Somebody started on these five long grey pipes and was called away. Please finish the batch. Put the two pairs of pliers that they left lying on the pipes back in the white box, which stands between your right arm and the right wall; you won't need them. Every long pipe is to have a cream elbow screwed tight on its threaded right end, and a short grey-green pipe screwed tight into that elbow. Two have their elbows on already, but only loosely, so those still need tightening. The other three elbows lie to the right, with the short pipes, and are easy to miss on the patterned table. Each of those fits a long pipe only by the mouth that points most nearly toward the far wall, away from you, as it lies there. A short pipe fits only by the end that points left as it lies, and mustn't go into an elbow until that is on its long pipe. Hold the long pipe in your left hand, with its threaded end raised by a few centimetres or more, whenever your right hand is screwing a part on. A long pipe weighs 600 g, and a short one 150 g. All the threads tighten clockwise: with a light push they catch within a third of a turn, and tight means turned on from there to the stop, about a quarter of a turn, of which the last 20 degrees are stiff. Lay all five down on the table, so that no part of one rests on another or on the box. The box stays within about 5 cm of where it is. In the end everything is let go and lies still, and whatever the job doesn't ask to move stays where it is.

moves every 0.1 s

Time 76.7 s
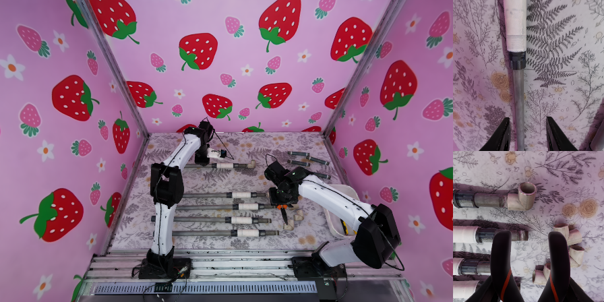C550 R553698343506598521600493504057 L466700399498598518499518402038

R528498500498497503490
R536499500498498503490
R527498501499498503490
R526498500498497503490
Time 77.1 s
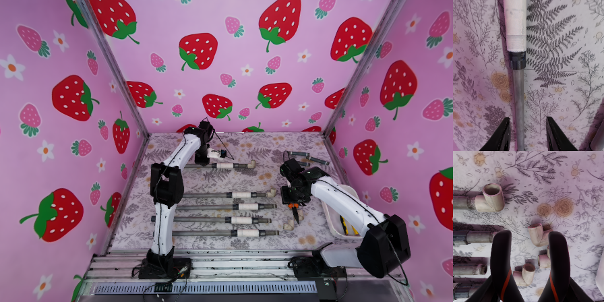C550 R566698344506598521600493502057 L466700399498598518499518402038

R527499500498496503490
R535499500498497503490
R526499499498497503490
R524498500499496503490
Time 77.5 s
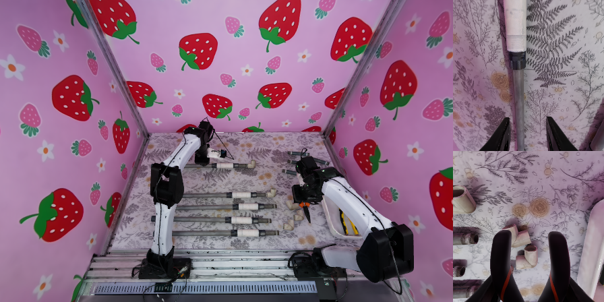C550 R578697345507598520600493499057 L466700399498598518499518402038

R527499501498496503490
R535498502499497503490
R526498501499496503490
R523497502500495504490
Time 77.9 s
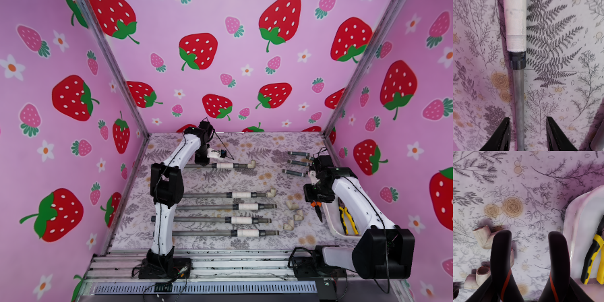C550 R590697345509598518600492497057 L466700399498598518499518402038

R525497503500495504490
R533496505500497504490
R525496507501496503490
R525497510501495503490
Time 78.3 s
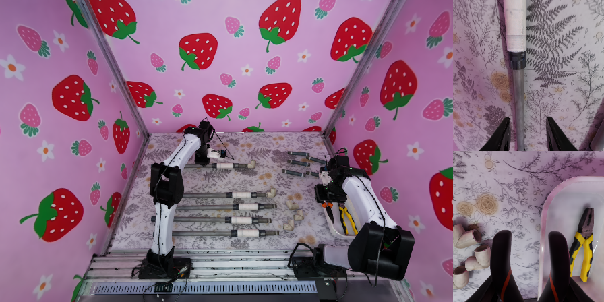C550 R602698343509598515600492496057 L466700399498598518499518402038

R527498512502495504490
R535498513503497504490
R527497513503497503490
R522506515504495503490
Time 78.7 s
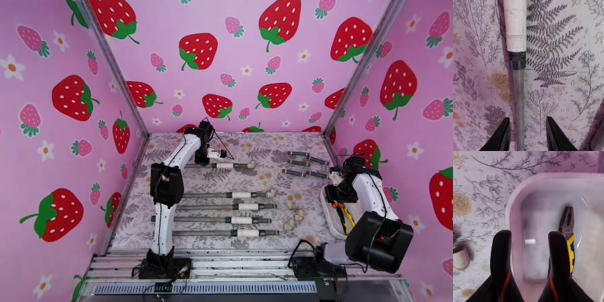C550 R613699343509599513600492495057 L466700399498598518499518402038

R521515516505495503490
R524523516505496504490
R518519513504497503490
R507522511504496503490
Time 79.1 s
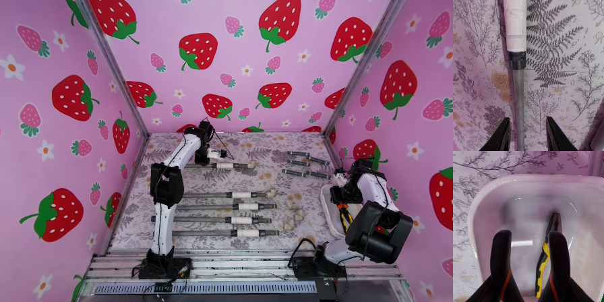C550 R620704344508599513600492495057 L466700399498598518499518402038

R499521511504496503490
R496523510504497504490
R496521510504498504490
R496517511504498504490
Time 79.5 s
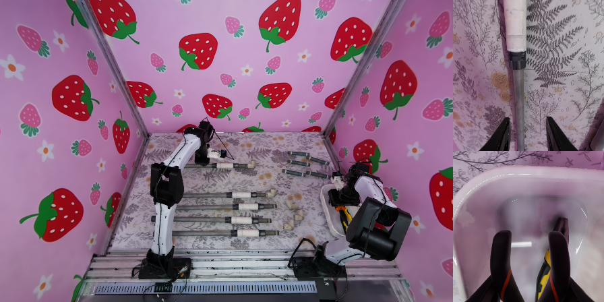C550 R621711345508599514600492498057 L466700399498598518499518402038

R496513510504498503490
R496512510504499504490
R496512509504499504490
R496512508503499504490
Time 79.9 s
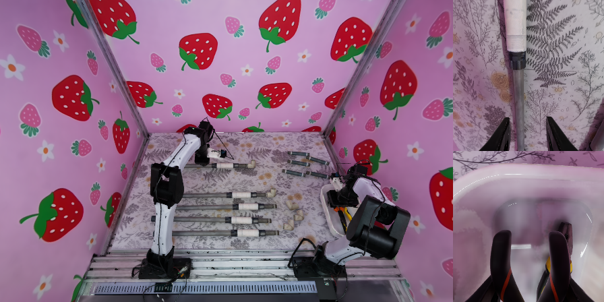C550 R621714346508599515600492498057 L466700399498598518499518402038

R495512507503499504490
R495509507503499504490
R495507507503499504490
R495504507503499504490
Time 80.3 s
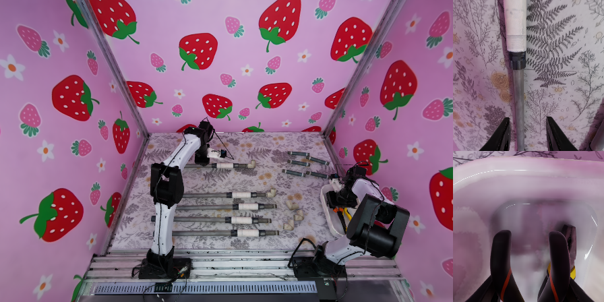C550 R621716346509598515600492498057 L466700399498598518499518402038

R495503507502499504490
R494504505502499505490
R494504505502499505490
R495503505502499504490
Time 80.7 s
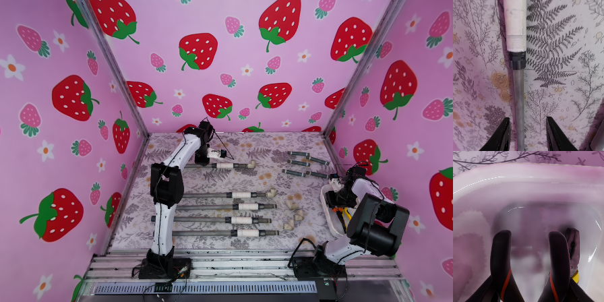C550 R621717347507598516600494498057 L466700399498598518499518402038

R497501504502499502490
R499500502
hold
hold
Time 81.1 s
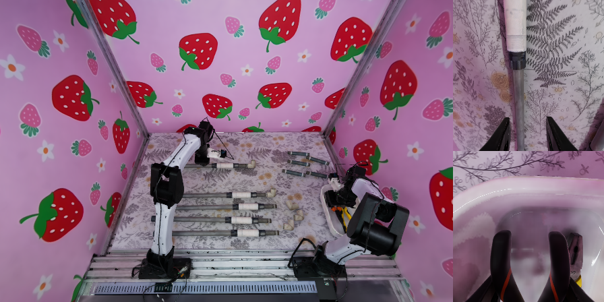C550 R620717348505598518600495499057 L466700399498598518499518402038

hold
hold
R500506499 L501510508497500500500
R500511499 L502520517495500499500
R500510499 L502534521493500499500
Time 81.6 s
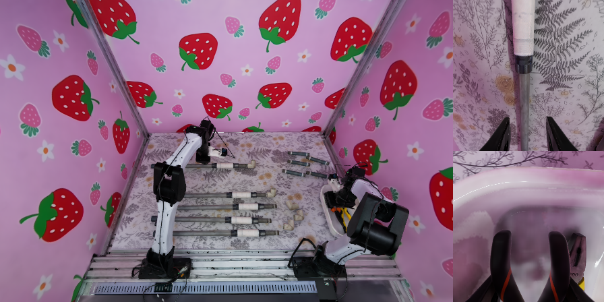C550 R620719347505598518600495499057 L468703403498598518499518402038

R501507500 L501544516491500499500
R500503500 L498542510491500500500
R499502500499500501514 L498525505495501499500
R499502499499500501512 L499509502
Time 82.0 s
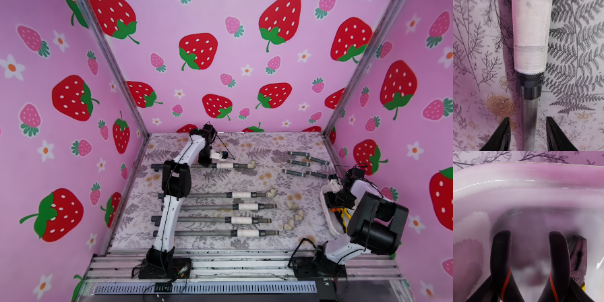C550 R620720348506598519600494499062 L468715407498599511499511401038

R499501499499500501511
R498502498
R498502498 L499498500
R498502498 L499498500
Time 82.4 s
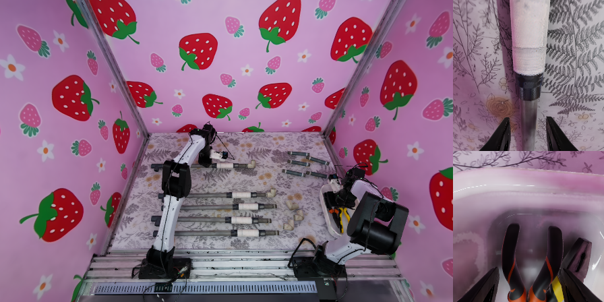C550 R621719348506598519600494500067 L468715407498599510498510401038

R498487499 L499498500
R498471499
R499472499
R500463500
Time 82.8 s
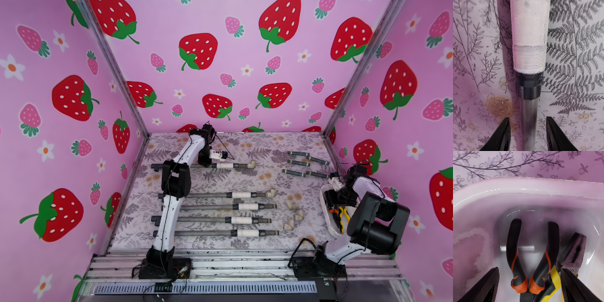C550 R620715347504599516600496500067 L468715407499599510498510401038

R500456499
R500462499
R490462501506496500479
R477465500509490503479
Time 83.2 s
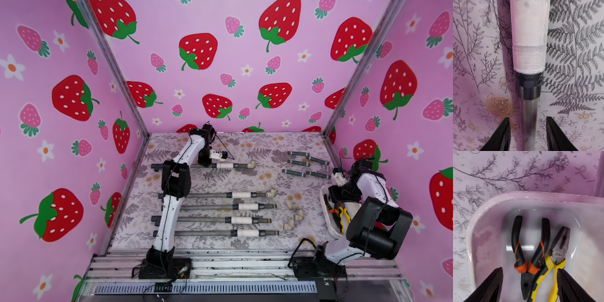C550 R620707348504598517600496500059 L468715407499599510498510401038

R476467500509489503488
R469469506512486503500
R464474510513485504500
R463478512513485504500
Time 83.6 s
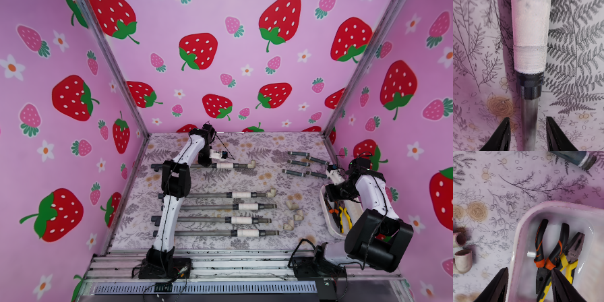C550 R610699349495596526599501513048 L468715407499599510498510401038

R460480511513485504500
R458483510512485505500
R460484510512486505500
R460483512514486505500
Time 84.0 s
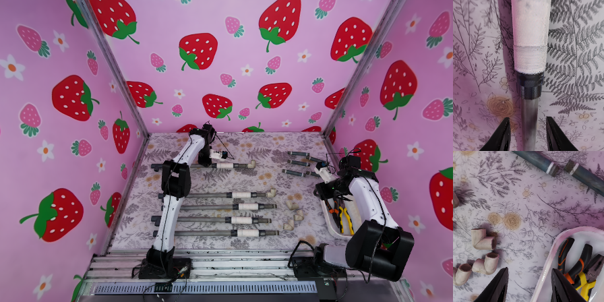C550 R597695351485593533596505528048 L468715407499599510498510401038

R460482513515486505500
R462482514515487504500
R461480515515487505500
R460480516516487506500
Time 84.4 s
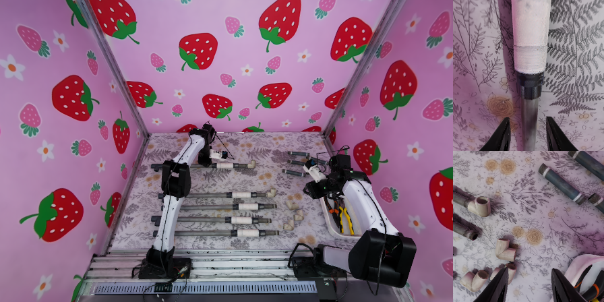C550 R584692354475589539590506544048 L468715407499599510498510401038

R462480515515488506500
R461479515516488506500
R461478515516488506500
R463479514516489506500
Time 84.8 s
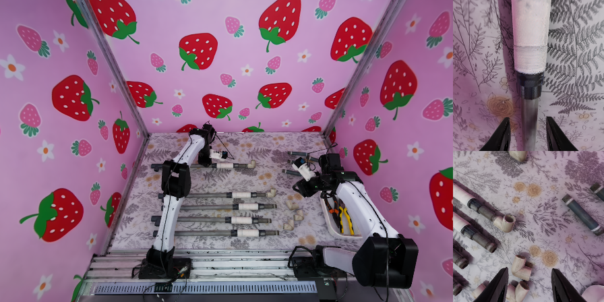C550 R572689357465583542582506557048 L468715407499599510498510401038

R475482512513493505500
R479483512512494505500
R481483511511495504500
R480483510511494504500
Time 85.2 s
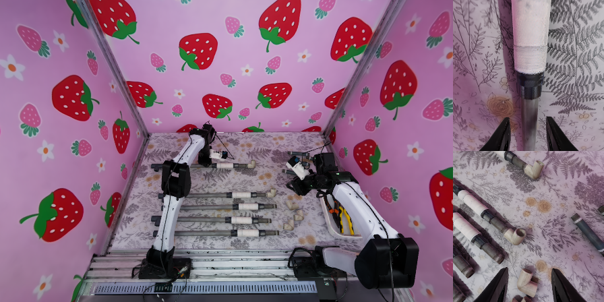C550 R565687359459579545577504563048 L468715407499599510498510401038

R482484509510495504500
R486486509509496504500
R487487508509497503500
R488487508508497503500
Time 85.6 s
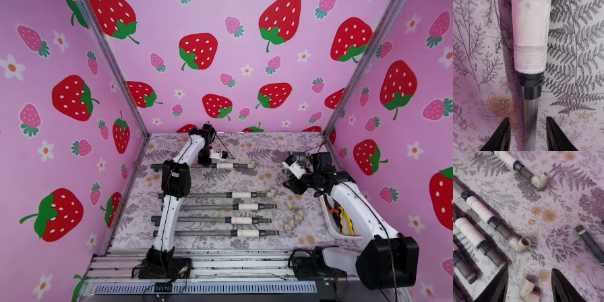C550 R561685360455577546574503567048 L468715407499599510498510401038

R488488508508497503500
R489488508508497503500
R490489507507498503500
R493490506506499503500
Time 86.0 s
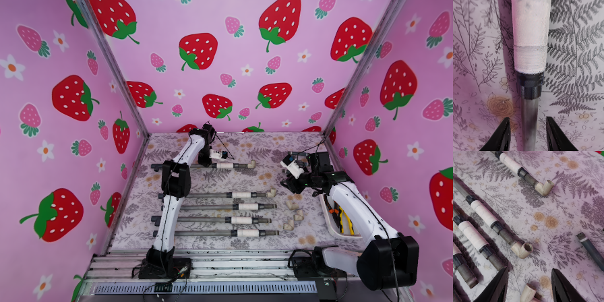C550 R559684361453575547572502569048 L468715407499599510498510401038

R495492505505500502500
R497492505505500502500
R497493505505500502500
R497493505505500502500
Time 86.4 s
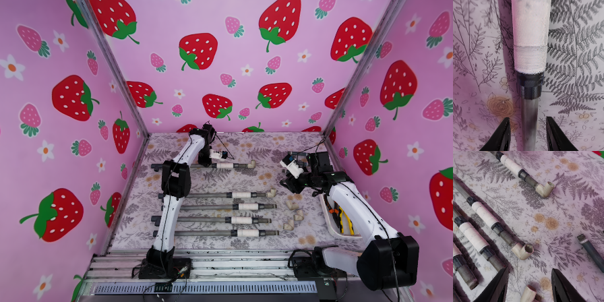C550 R558684361452574547572502569048 L468715407499599510498510401038

R497493505505500502500
R498493504504500501500
R498493502503500501500
R499494501
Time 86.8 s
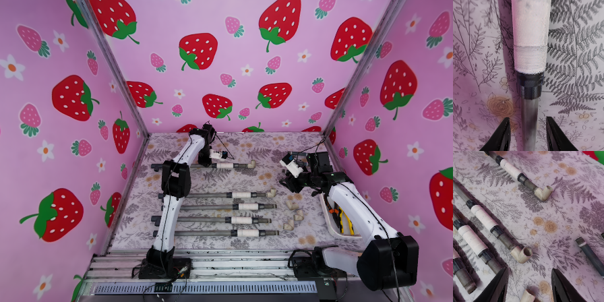C550 R558683362452573549572501569048 L468715407499599510498510401038

R500495500
R500497500
hold
hold
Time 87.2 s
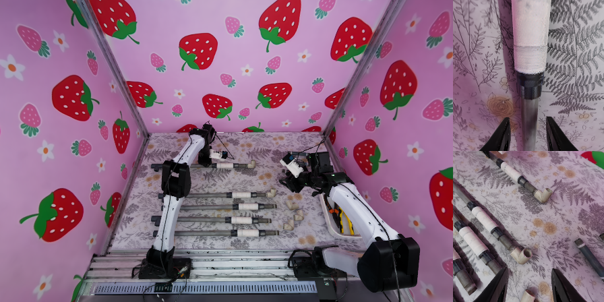C550 R558683362451572550572501569048 L468715407499599510498510401038

hold
L499512501
L497525503500499500500
L497527501
L497526501
L498521502
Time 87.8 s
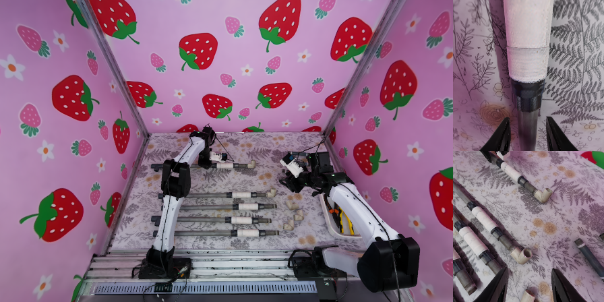C550 R558683362451572550572501569048 L468720407499599510499510401038

L499519502
L498520501
L498521500
L498522499
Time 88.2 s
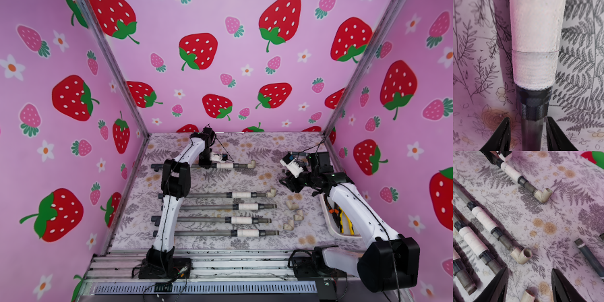C550 R558683362451572550572501569048 L468721408500599512499512401038

L497524497497500501500
L497523497497500501500
L497521496497500501500
R492498500500498500500 L497520496496499501462
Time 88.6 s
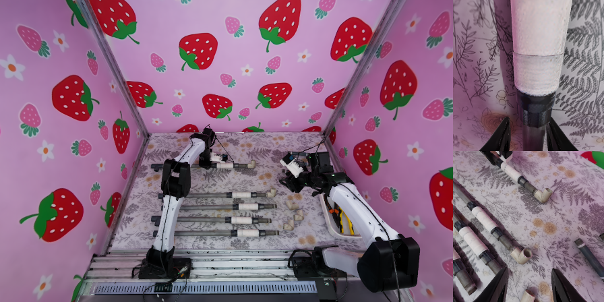C550 R558683362451572550572501569048 L468723408500599513499513401029

R485496500501497500500 L497520495496499501462
R481495500501496500500 L497503499497499501480
R483495502501497499500 L497488499497500501479
R487496505 L497474501497500501479
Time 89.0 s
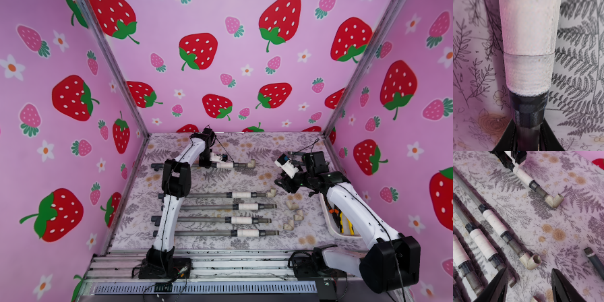C550 R551681360448571547567501574048 L468722408500600510499510400022

R487497506501499498500 L497460503504500501490
R488498506 L497449506512500501490
R488498507501499499500 L497445505516500501490
R485497507501499499500 L498442507521506499490
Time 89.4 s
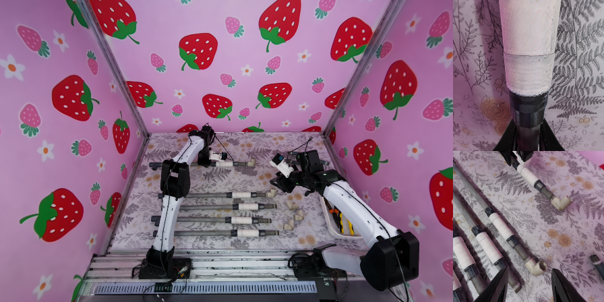C550 R546680360446571545565501576048 L467716406500599511499511401022

R482496507502498499500 L500441514527512497490
R479495507502497498500 L501445518530517496490
R479494507502497498500 L504450521531520495490
R479496509502498498500 L505454522532521494490
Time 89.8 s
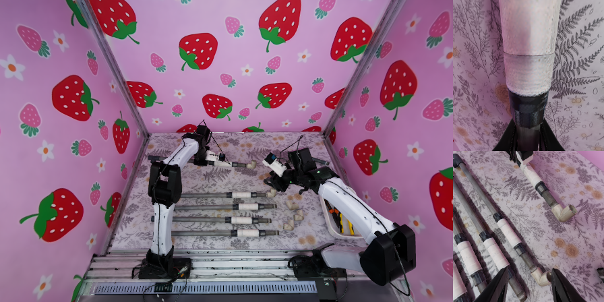C550 R539678360444571542560500580048 L466708403506597526485526405022

R480498509502498499500 L506454521533522492490
R487500508 L507456523528516494490
R489503510502500499500 L510454524529516493490
R490504511502500499500 L511454524529515493490
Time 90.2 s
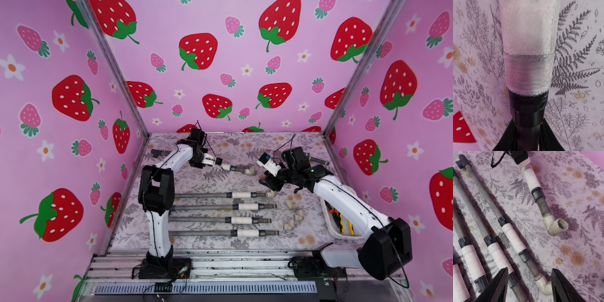C550 R534679360443572540557501582048 L466706401515592536473539412022

R488505512502499499500 L511456518528515493490
R492503511 L509457520524511494490
R494502511503500499500 L509455524525510494490
R495502512503500499500 L509455524525510494490
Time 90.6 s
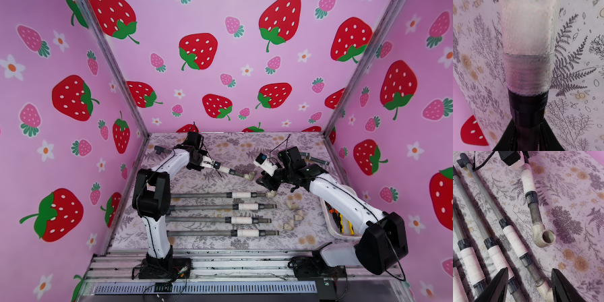C550 R531680361442572538556501583048 L467704400522589541466546418022

R494504512503500499500 L509455521525510494490
R494506512503499499500 L509455519525510493490
R494506511503499499500 L510454520526510493490
R495505510503499499500 L510454522524509493490
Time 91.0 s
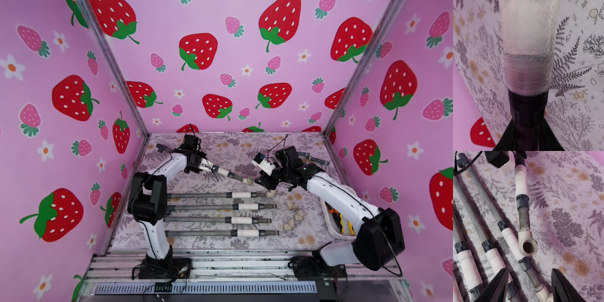C550 R530682363442572538555501583048 L467704397528585544461552424022

R496503508503499499500 L509455524522507494490
R498502507503500499500 L509455526521505495490
R499501506503500499500 L508457525520503495490
R499502506 L508458524519503495490
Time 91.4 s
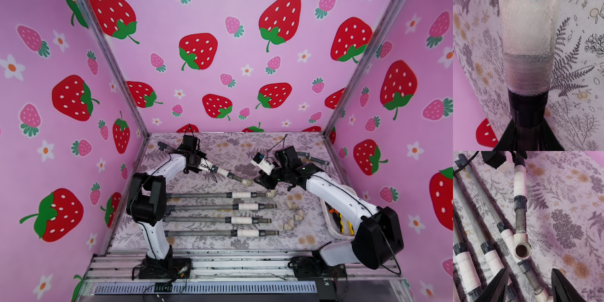C550 R529682364441571538555500584048 L467703398530584545460554426022

R499502505 L508458523519503495490
R500503504 L507461523518502496490
R500503503 L506468521515501497490
R501502502 L504480517511501498490
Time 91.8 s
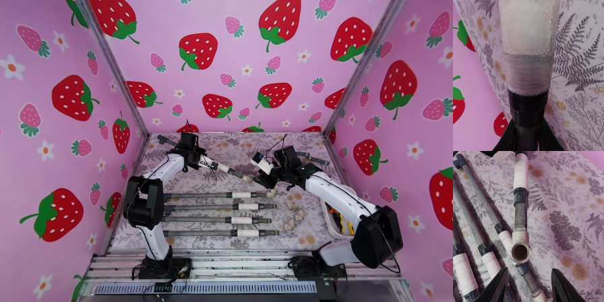C550 R529682365442571539555499584048 L468695400533578553460562433022

R501502501 L503489513507500499490
L503493510505500499490
L502495508503500499490
L501497506
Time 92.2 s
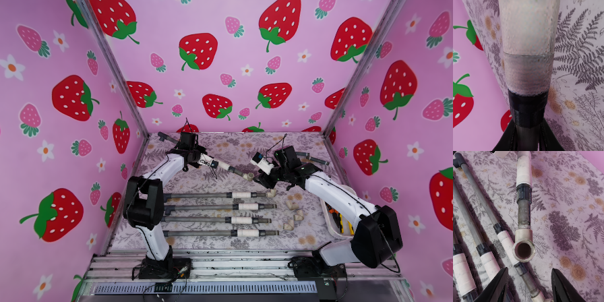C550 R529682365442571540555498584048 L469693403534575557460566437022

L501498504
L501499503
L500500503
L500501503
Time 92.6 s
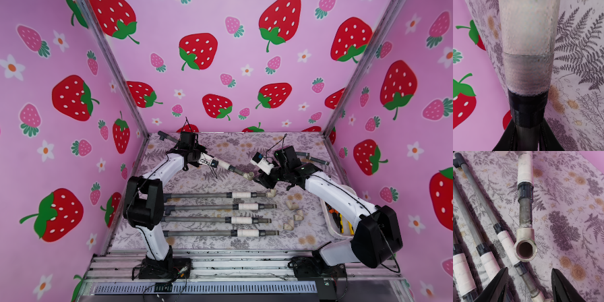C550 R529682365442571540555498584048 L469692403534574558461567437022

L500502501
L500504500
L500505500
L500505500
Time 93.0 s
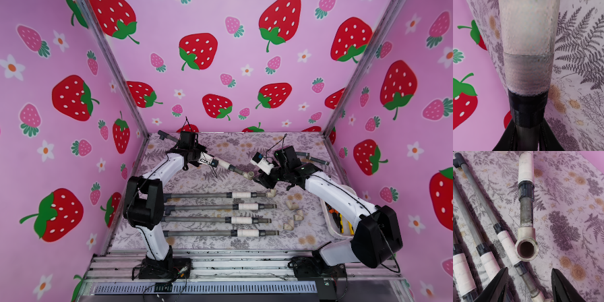C550 R529682365442571540555498584048 L469692404534574558461567438022

L500504500
L500502500
L499501500
L500500499
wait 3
R490510505500499500500
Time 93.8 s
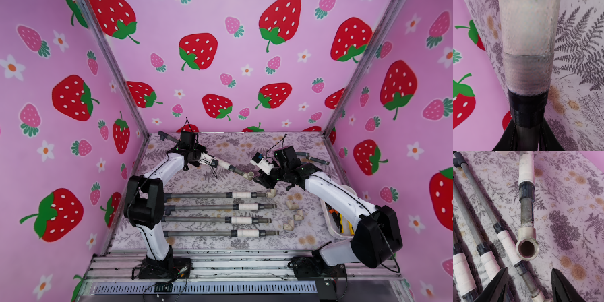C550 R529683365442571540555498584048 L469693404534574557461567437022

R481519510500498500500
R476525514500497500500
R481517512
R489505510503500501500
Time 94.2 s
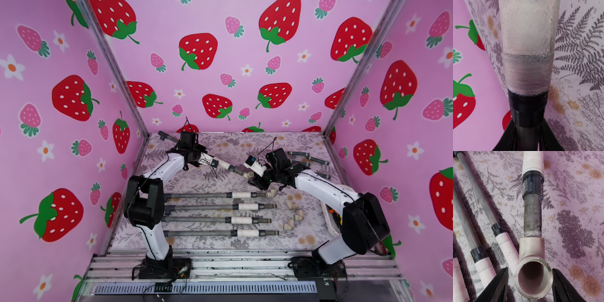C550 R523691367442574535552500586048 L469693404534574557461567437022

R493496508504501502500
R494495506503501502500
R495498505
R496499503
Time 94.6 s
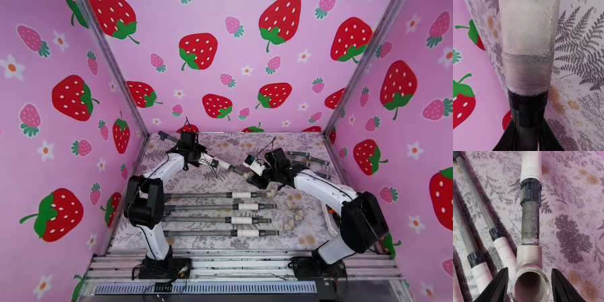C550 R522691369441572537551498586048 L469693404534574557461567437022

R497499503
R497498502501501500460
R497498502501501500460
R498498502501501500471
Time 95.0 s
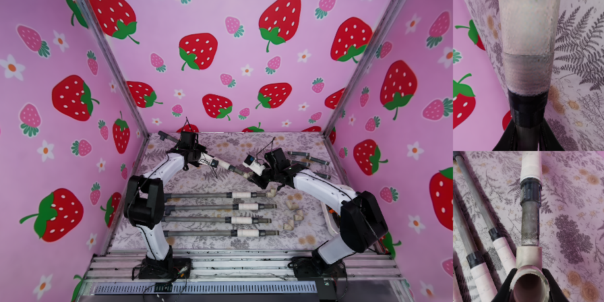C550 R522691369441572537551498586027 L469693404534574557460567437022

R498498502501501501474
R498498502501501501474
R498497502501501501474
R498498502494501505490 L500500500505500497490
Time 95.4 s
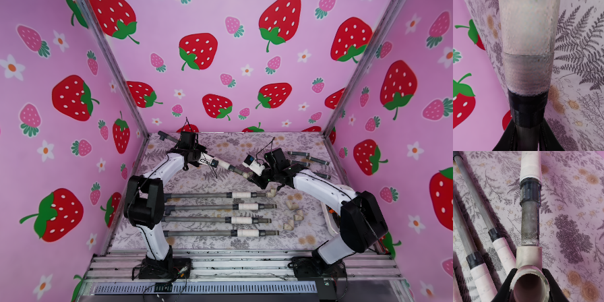C550 R522691369442572537552498585027 L469693404534574558461567437022

R499498502488500508490 L500499500510500494490
R499497501483499512490 L501498500514500492490
R497491500480499515490 L502491501517500490490
R498486501480499516490 L504483504520502489490
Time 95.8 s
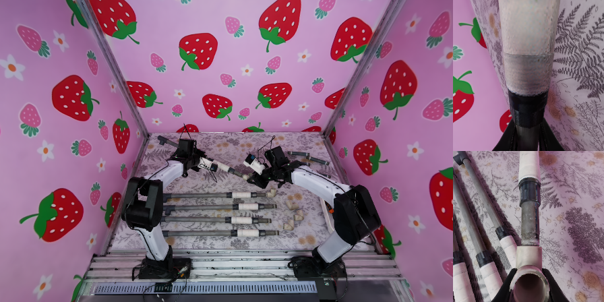C550 R522695369437573525551516584027 L468697403537568563467574441022

R498484501480500517490 L504479506523502489490
R498484501479500518490 L505478507523502489490
R498485500477501518490 L506478506524503489490
R498484500476502519490 L506476506525503489490
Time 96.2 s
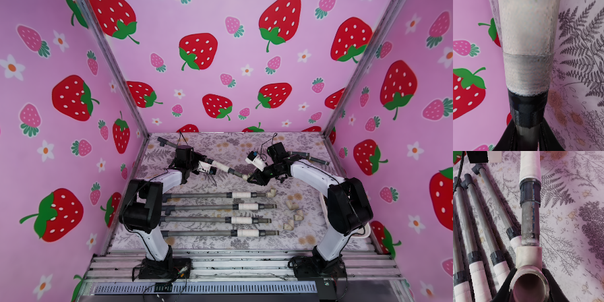C550 R521696369429569511547536580027 L468698403542555572474584452022

R498482500475502520490 L506474507526503488490
R499481500474503520490 L507472507527503488490
R500480500472503520490 L507472508528504488490
R500481499478503516490 L508475507523504490490
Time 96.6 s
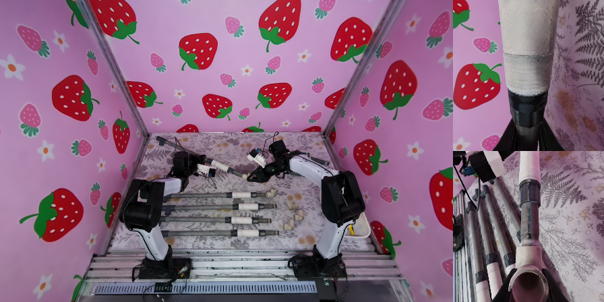C550 R521695370422562501542553574027 L467697403544541580481591464022

R500482497482503513490 L509477505517504492490
R500481494485503511490 L509475503514505494490
R500480495486503511490 L509472504514505495490
R500480494486503511522 L509474503514505496490
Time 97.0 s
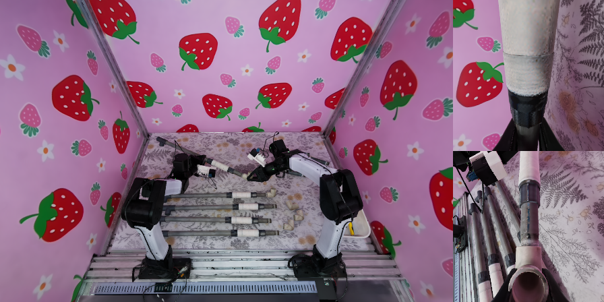C550 R521696370420561499542556572027 L467698404545536582483593467022

R500481494486503511522 L509475503513505496490
R499484494488502510519 L507477503512504497490
R497492494496499505500 L502485503508501498490
R497498496 L500494502504500500490
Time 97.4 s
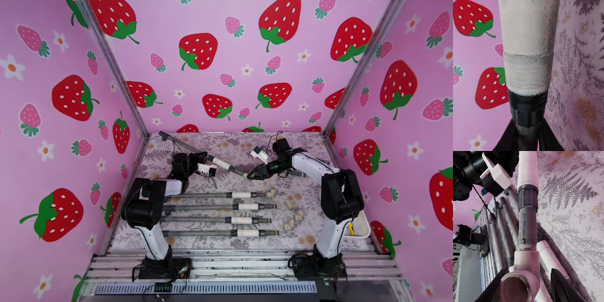C550 R521690369414551495538571560047 L470691404551526582486597479022

R498501499504497499500 L498499502
R500503500504498498500 L498502501
R506500501504498498500 L498503501
R510498502504499498500 L497504501
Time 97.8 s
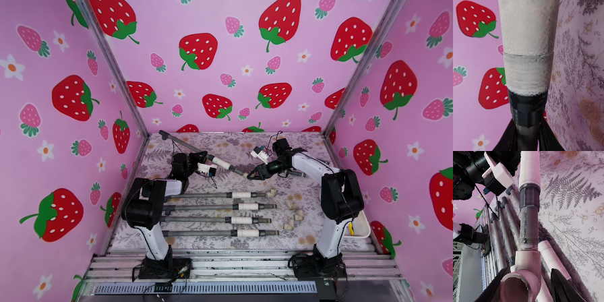C550 R521690369414550494537571560047 L470690404551524582486597480022

R512496501503499498500 L497504501
R513496501503500498500 L497503501
R512496501 L497503501
R511495500 L498502501
